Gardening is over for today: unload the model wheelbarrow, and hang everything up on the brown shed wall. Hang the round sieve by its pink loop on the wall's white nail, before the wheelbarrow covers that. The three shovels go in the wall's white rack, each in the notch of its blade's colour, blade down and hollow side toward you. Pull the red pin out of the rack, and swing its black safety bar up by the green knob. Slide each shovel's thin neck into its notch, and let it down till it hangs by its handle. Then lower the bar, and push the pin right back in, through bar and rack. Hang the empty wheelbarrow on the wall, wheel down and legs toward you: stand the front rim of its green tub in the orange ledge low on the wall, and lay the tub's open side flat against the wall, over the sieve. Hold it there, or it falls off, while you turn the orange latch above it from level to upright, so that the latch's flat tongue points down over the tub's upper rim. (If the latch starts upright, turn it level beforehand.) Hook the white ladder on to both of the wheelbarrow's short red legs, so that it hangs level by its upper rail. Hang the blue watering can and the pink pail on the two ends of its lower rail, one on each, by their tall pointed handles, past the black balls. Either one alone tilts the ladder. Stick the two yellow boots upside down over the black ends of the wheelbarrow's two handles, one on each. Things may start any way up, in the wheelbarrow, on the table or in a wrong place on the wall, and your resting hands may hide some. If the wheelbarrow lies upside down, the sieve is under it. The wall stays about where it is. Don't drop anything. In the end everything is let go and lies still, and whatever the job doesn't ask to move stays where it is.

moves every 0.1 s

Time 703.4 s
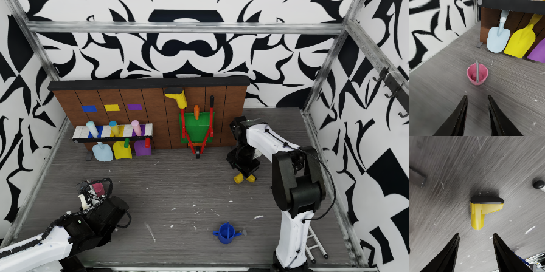C551 R536703374500600499568500426058 L411694343458551575587499550036

L498500503499502502500
L500498501499503502500
L500498500499502502500
L499498499
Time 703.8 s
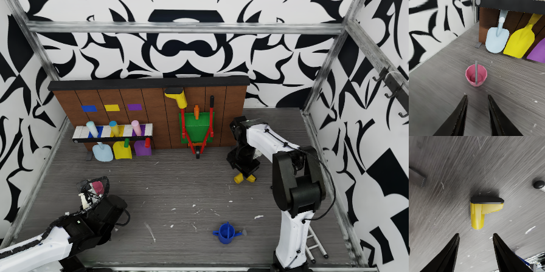C551 R536703374500600499568500426058 L411694344459551575587499549036

L498499498
L498499498
L498499498
L498501498
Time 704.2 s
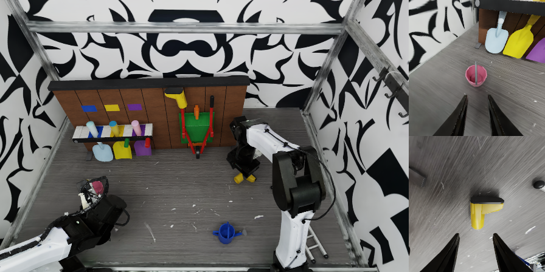C551 R536703374500600499568500426058 L411694344459551576588500548036

L498501498
hold
hold
hold
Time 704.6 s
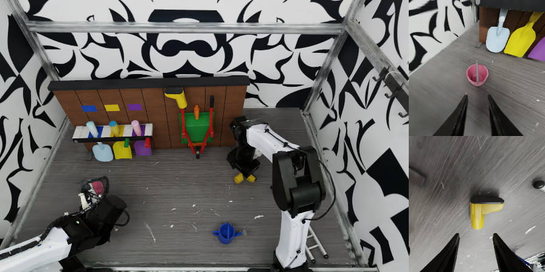C551 R536703374500600499568500426058 L411694343458551575588501548036

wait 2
R501510500
R502518499
R502523499500501501500
R502525497
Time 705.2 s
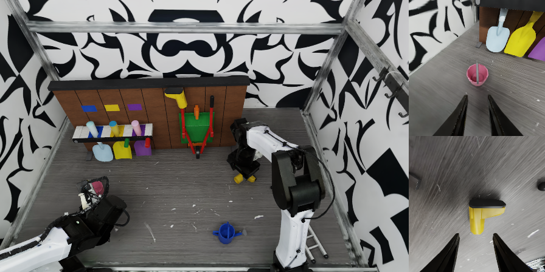C551 R536707374499600499567499426058 L411695343458551575588501548036

R500522498
R499518500
R499515500
R499515499
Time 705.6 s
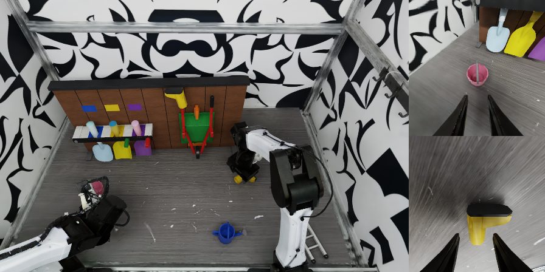C551 R536711374499600499567500426058 L411695343458551575588501548036

R500515498
R500515497
R500513497
R500510497
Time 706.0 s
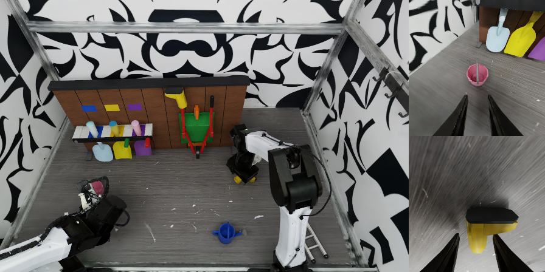C551 R536713374499600499567500426058 L411695343458551575588501548036

R500508497
R500506497
R500506496
R500506495
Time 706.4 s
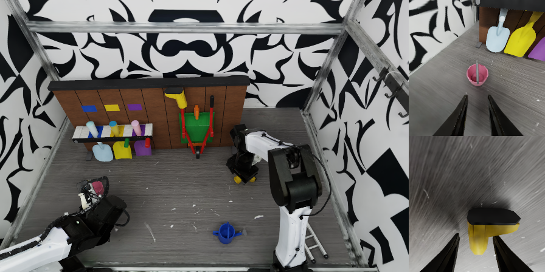C551 R536714375499600500567501426058 L411694343458551575588501548036

R500506496500499500462
R500505496500499500462
R500503498500499500480
R500502499500500500493
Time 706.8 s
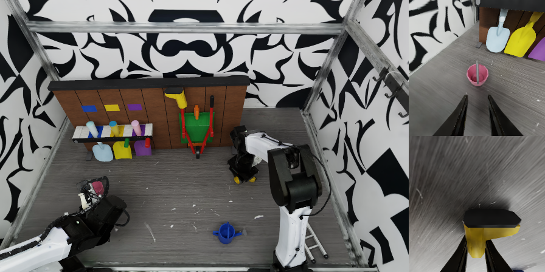C551 R536715374499600499567500426028 L410694343458551575588501548036

R500502499500500500493
R500501499500500500493
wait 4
R500502499
R500501498
R500502498
R500501498
R500501498
R500501498
R500484498
R500466498
R497448500505495501490
R493431503511491502490
R489421505519487503490
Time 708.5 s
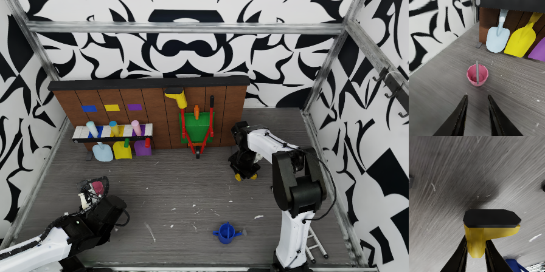C551 R536705373498600502569503428028 L410694343458551575588501548036

R487421506522484502490
R484426506523482501504
R484432507523481499500
R486434509524482498490
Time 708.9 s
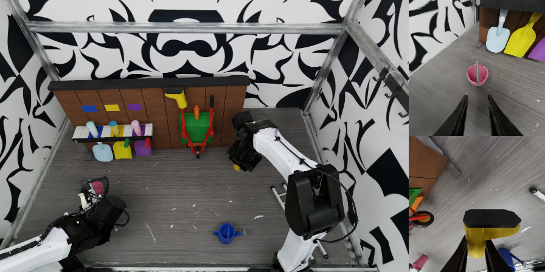C551 R531686374494598520580517442028 L410694343458551575588501548036

R487433512526482498490
R486430515528482498490
R485429518530483498504
R484429521531483497500
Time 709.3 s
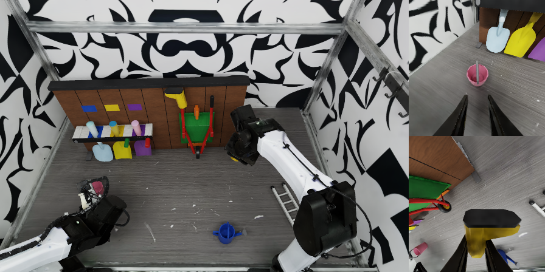C551 R527672376490592537588525461028 L410694343458551575588501548036

R484429521532484497490
R484429523533484497490
R484428524534485497490
R483427525535486497504
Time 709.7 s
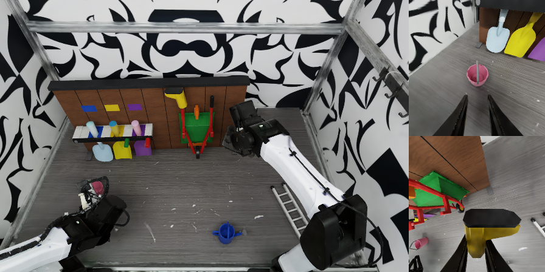C551 R523659380486583555594528481028 L410694343458551575588501548036

R483426526535486497500
R482425527536487497490
R483424527537487498490
R482424527538488498490
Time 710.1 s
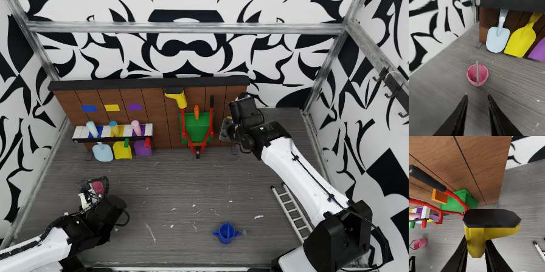C551 R518648386481569570597526501028 L410694343458551575588501548036

R482424527539489498504
R482428526538490497500
R483431525538491496490
R485435523535493497490
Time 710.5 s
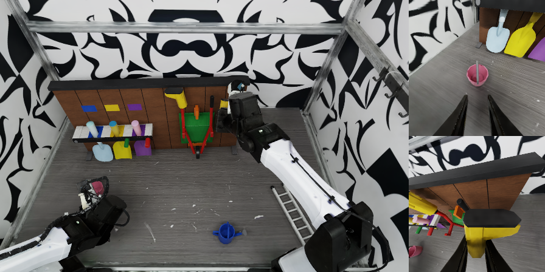C551 R513636393475549583597518518028 L410694343458551575588501548036

R486439521533494498490
R487445518529496499504
R488451516526496500500
R488457515524497500490
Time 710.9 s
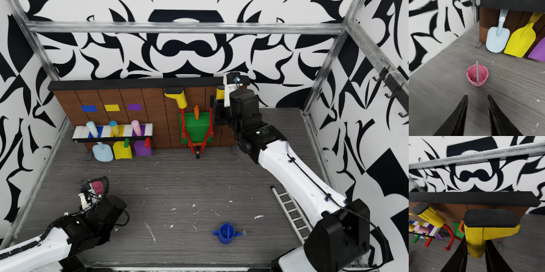C551 R510628398473533590596510525028 L410694343458551575588501548036

R489459513522497500490
R489459512522498501490
R489458512522498501504
R489459512523498501500
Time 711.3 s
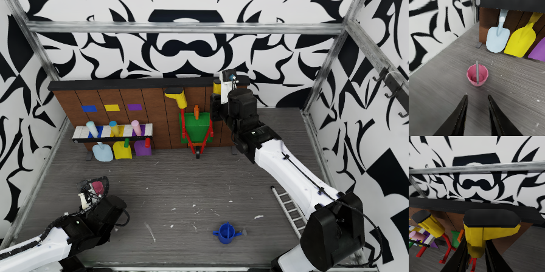C551 R508624402471523593596503529028 L410694343458551575588501548036

R489459513523498501490
R490465511522498501490
R491470508520498502490
R494476503517499502504
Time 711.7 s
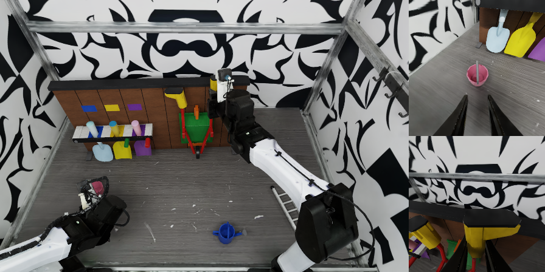C551 R506624406471513595595497530028 L410694343458551575588501548036

R496478500514499503500
R497475499512499504490
R497475498511499505490
R497478498510499505490
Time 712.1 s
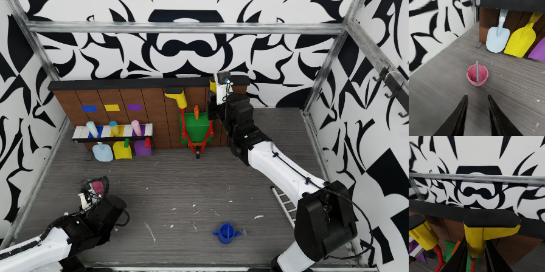C551 R505625406471510595595496530028 L410694343458551575588501548036

R497481498509499504504
R497482498509499504500
R497485498508499503490
R497487498507499503490
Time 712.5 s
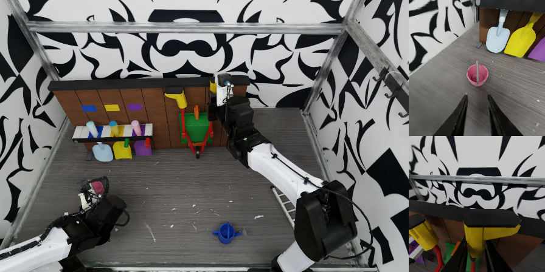C551 R505625406470507595595496530028 L410694343458551575588501548036

R497486498506499503490
R497487499505499502490
R497487499505499502490
R497487499505499502490
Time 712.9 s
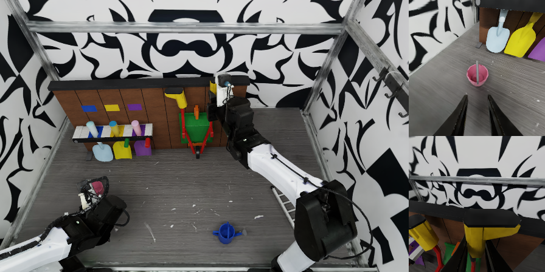C551 R505625406470506595595496530028 L410694343458551575588501548036

R497486499505499502490
R497486498505499502490
R497487498505499502490
R497487498504499502490
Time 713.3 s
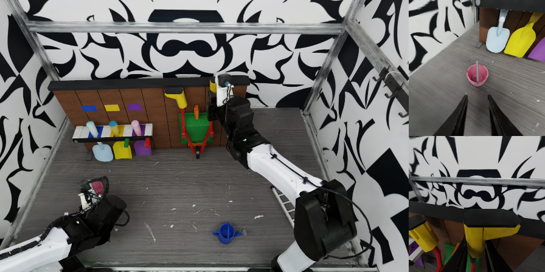C551 R505624406470504595595496530028 L410694343458551575588501548036

R497489498504499502490
R498491498
R498493499
R499496499
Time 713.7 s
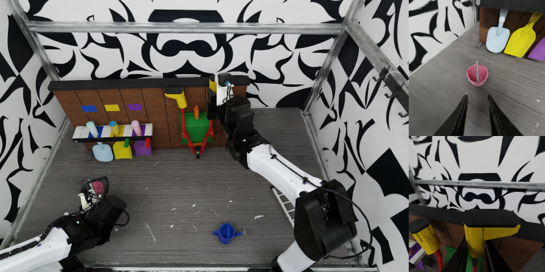C551 R505623406470501595595497530028 L410694343458551575588501548036

R500497499
R500498499
hold
hold
R501498500
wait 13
R500501500
R500505499
R500508499
R500510499
R500514499
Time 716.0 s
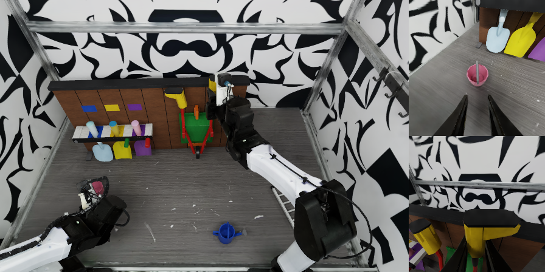C551 R505623406469501595595497531028 L410694343458551575588501548036

R499516499
R499517499
R499516500
R499517500
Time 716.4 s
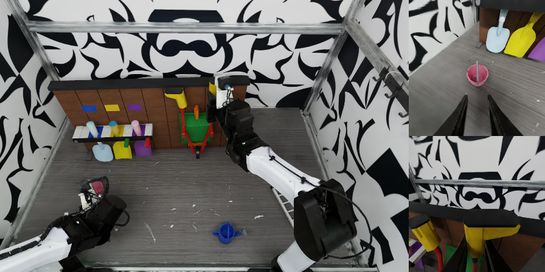C551 R505625405469501595595497531028 L410694343458551575588501548036

R498518500
R498520500
R498521501
R498523501
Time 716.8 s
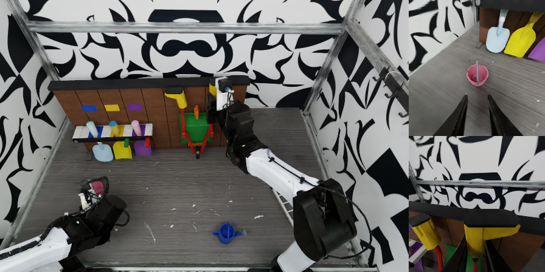C551 R505626405469498595595497531028 L410694343458551575588501548036

R497526502
R497529502497500498490
R497529502496500498490
R498528502495500498490
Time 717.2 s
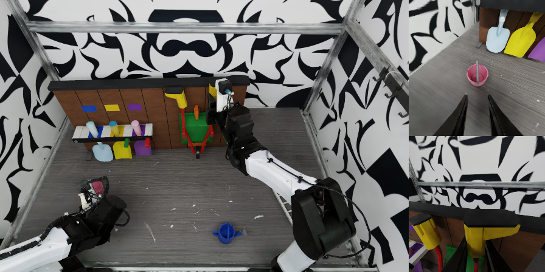C551 R505626404469496595595498531028 L410694343458551575588501548036

R498527502495501498490
R498527502495501497490
R498527502495501497490
R498527502494500497490
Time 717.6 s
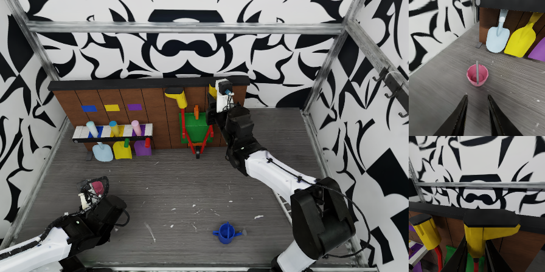C551 R504627405469496595595498531028 L410694343458551575588501548036

R498526502494500497490
R498520501495500498490
R499505500
R500495500
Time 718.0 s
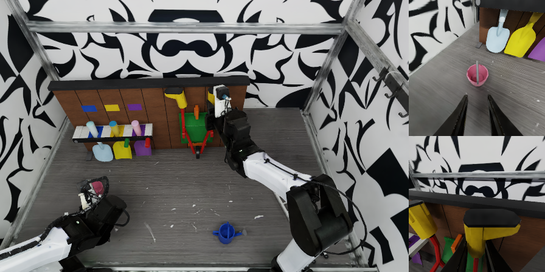C551 R504634405469502595595497531028 L410694343458551575588501548036

R500495500
R500495500
R500495500
R500495500
R500495500
R500495500
R500496500
R500496500
R500496500
R500496500
R500496500
R500496500
R500496500
R500496500
R500496500
R500496500501500500518
R500496500501500500518
R500497500501500500513
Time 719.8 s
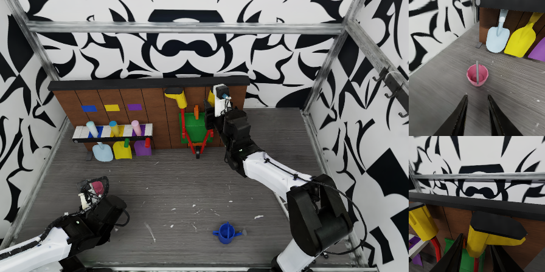C551 R504633405468501595595497532045 L410694343458551575588501548036

hold
hold
hold
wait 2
R505501485
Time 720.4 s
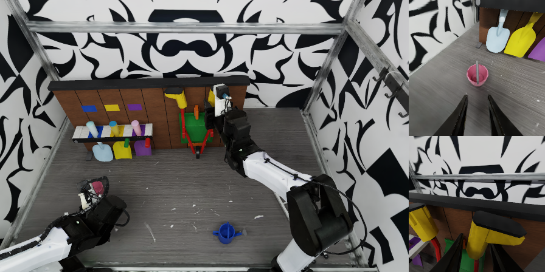C551 R504633405468501595595497532045 L410694343458551575588501548036

R510501471
R512502467
R521510472494501497506
R528522480487501495506
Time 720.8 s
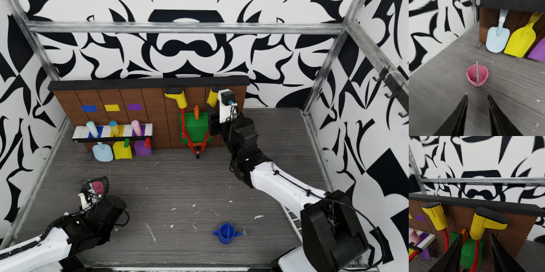C551 R506630397468498595595497532047 L410694343458551575588501548036

R527532487484501493500
R531543489478501492500
R531551489474500491500
R527551490475499491500
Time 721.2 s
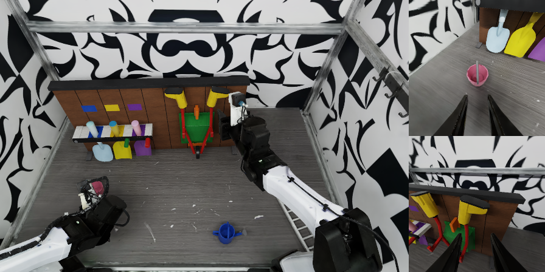C551 R517634393471513595595496530050 L410694343458551575588501548036

R528550486474499492508
R529550483473498492508
R526543483476498492505
R528539480477498492500
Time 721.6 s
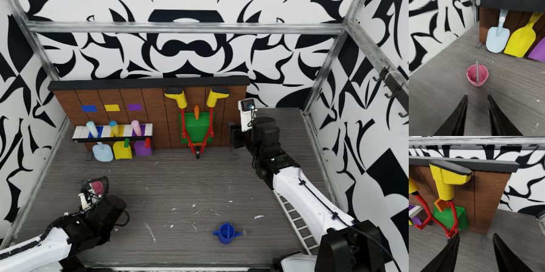C551 R526646391474534590595496530058 L410694343458551575588501548036

R528537478476498492500
R527532479478498493500
R528533476478498493507
R528535471477497493507
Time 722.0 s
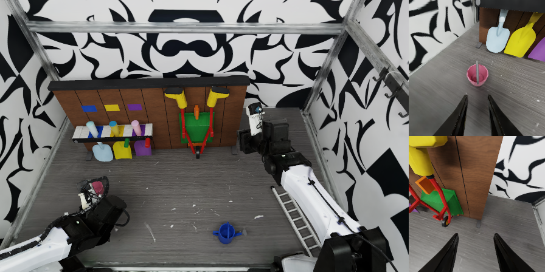C551 R534654387477551583595495530063 L410694343458551575588501548036

R526534471478497494500
R527533469477498494500
R526533467477497494500
R526531467478498494500
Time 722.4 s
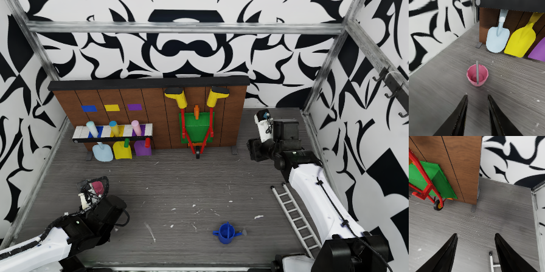C551 R544662381482567572595494530065 L410694343458551575588501548036

R527533464477498494506
R526533462476497494506
R526532462477497495500
R526532460476497495500
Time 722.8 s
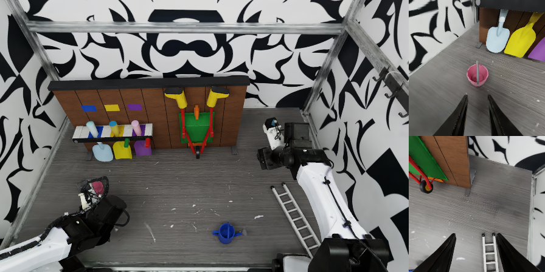C551 R553668373487579560595492530070 L410694343458551575588501548036

R525534458475497495500
R525535456475498495500
R524535454475498496508
R525534453475498496508
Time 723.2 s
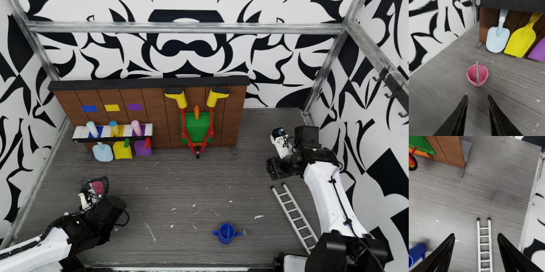C551 R560675365492587548595492531074 L410694343458551575588501548036

R526535451474499495500
R518531458478498497500
R517531456478498497500
R518532452477499497500
